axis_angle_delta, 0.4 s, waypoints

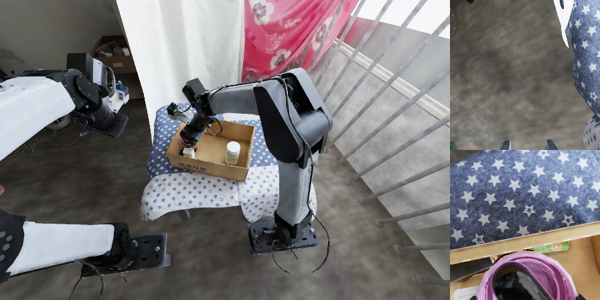R 373 51 92, 26 42 -87, 87 -49 2, 65. L 329 281 192, 43 28 -86, -23 -89 -40, 27. Camera -65 -17 580, 59 -10 -80, -11 -99 4

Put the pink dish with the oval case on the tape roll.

right position: -0.2 0.3 0.0; rotation: 0.79 0.55 0.28 1.3; gripper: 5.1
left position: 0.0 0.0 0.0; rotation: 0.94 0.35 -0.03 0.1
